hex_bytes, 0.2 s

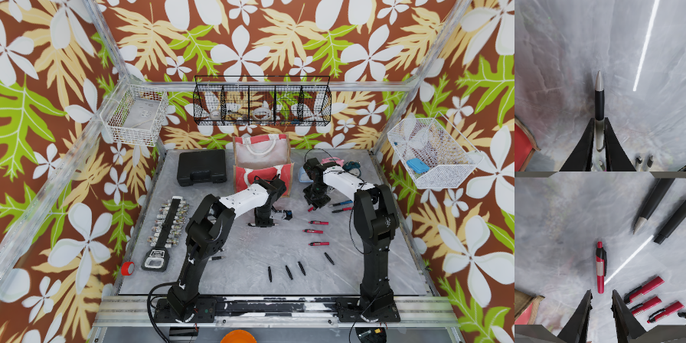R 243 866 496, 0 100 -1, 59 -1 -81, 29. L 22 870 413, -2 100 -1, 0 -1 -100, 10. Camera 901, 0 78 62, 100 0 0

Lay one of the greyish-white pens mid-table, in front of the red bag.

7FF7EC8438018047F6AE98157E3843800800800FFF
